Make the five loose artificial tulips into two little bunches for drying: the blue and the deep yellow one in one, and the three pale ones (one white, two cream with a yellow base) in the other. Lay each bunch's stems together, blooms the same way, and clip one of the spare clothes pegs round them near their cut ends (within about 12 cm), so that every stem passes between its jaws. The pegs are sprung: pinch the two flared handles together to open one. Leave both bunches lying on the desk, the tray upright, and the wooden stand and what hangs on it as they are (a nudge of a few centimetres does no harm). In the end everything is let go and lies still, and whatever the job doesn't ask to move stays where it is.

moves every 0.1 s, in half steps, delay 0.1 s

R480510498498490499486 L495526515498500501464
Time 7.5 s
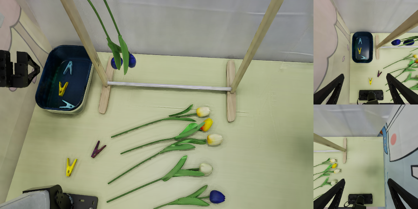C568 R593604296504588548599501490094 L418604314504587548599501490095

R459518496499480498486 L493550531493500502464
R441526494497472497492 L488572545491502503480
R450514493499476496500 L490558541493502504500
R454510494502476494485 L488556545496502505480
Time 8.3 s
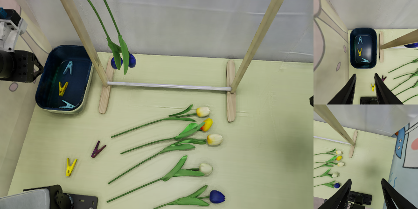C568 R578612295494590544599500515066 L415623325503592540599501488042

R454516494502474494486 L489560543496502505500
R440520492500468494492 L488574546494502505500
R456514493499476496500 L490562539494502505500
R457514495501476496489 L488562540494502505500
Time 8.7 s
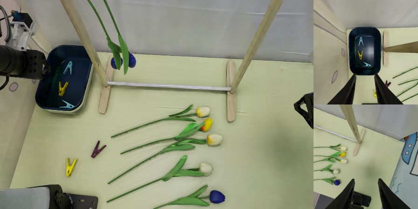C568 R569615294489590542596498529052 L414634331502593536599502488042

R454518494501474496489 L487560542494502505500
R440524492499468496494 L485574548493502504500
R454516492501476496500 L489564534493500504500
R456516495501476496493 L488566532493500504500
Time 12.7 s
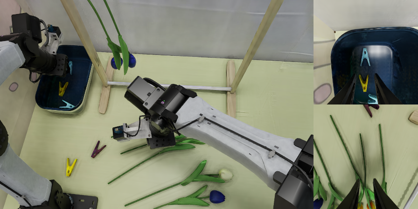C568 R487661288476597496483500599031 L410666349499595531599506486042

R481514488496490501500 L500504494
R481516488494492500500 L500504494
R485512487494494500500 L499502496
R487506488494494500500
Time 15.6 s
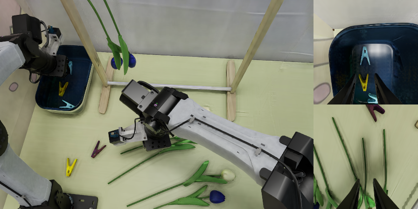C568 R484664287476597493478502598031 L410666348499595530599506487042

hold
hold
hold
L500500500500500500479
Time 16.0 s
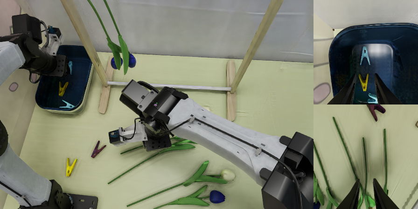C568 R484664287476597493478502598031 L410666348499595530599506487042

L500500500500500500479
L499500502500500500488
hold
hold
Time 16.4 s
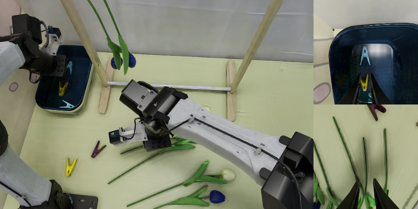C568 R484664287477597493478502598031 L410667348499595530599506487022

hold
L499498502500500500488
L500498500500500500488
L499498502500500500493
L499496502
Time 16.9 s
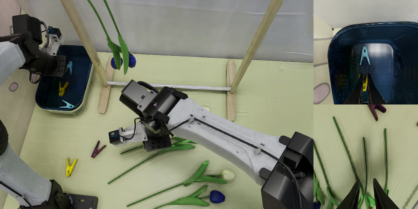C568 R484664287477597493478502598031 L410667348499596529599505487010

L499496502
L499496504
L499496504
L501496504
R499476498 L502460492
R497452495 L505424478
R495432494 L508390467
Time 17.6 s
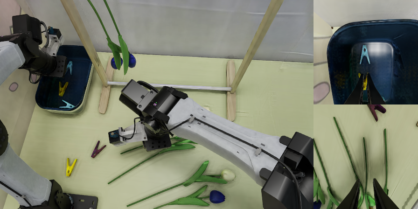C568 R484661287476597493478502598031 L410666346499596527599505486010

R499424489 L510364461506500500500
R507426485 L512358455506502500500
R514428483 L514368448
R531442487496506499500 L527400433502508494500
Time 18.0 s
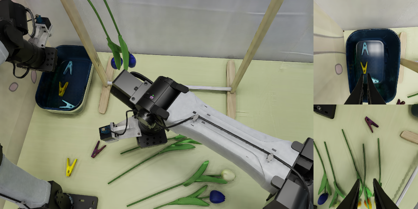C568 R481649287475597494477500597031 L410646343499595531599506487010

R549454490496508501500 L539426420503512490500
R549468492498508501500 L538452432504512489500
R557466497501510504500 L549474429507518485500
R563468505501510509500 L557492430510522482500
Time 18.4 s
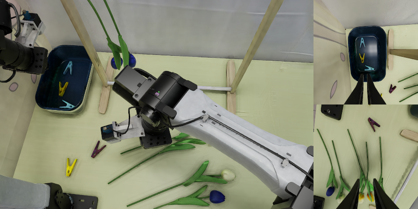C568 R486646285475597492478502598031 L413637333502594533599503484010

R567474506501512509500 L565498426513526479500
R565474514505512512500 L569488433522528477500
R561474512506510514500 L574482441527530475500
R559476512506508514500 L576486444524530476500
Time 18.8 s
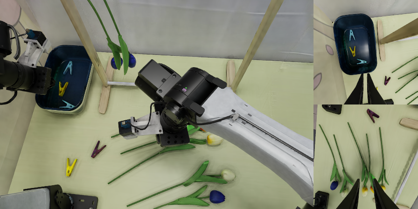C568 R497644285473596492485504599031 L421638319514593535596495474010

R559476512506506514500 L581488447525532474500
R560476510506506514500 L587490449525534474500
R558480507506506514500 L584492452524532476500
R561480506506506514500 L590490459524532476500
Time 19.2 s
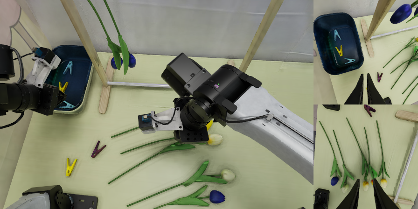C568 R506642287468595494489503599031 L431639309529587539591487461010

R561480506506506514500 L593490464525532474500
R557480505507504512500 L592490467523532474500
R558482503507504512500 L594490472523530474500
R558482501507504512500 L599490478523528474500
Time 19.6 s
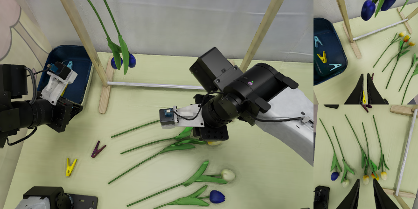C568 R515640288464593496493501600031 L443640302543581540583483446009

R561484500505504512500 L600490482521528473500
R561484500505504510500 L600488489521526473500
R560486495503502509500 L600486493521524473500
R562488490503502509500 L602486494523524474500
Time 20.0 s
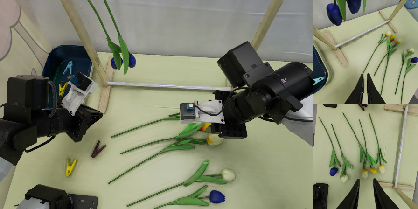C568 R524638290459591500498499600031 L458642298555575537572480433009

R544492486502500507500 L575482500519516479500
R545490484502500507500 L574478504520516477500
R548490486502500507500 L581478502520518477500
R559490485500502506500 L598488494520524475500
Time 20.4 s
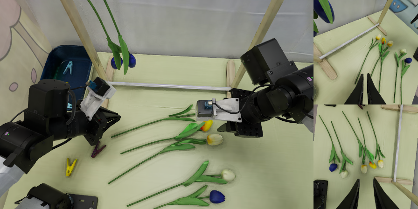C568 R531637290456590501499498600031 L469642297565568535563479425009

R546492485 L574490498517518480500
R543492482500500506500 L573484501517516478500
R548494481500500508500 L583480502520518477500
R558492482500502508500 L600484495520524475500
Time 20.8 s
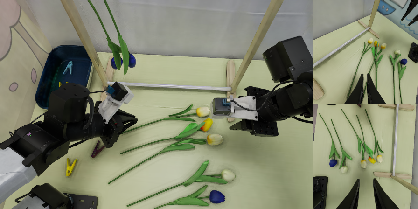C568 R539635291454589503502498600031 L480643295572562531553479418009

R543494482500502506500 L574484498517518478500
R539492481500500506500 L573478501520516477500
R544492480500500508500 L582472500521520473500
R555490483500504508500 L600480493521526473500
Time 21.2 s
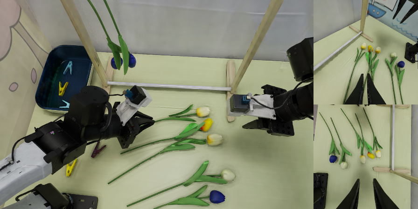C568 R546634291452588504504498600031 L492645295579556526543480412009

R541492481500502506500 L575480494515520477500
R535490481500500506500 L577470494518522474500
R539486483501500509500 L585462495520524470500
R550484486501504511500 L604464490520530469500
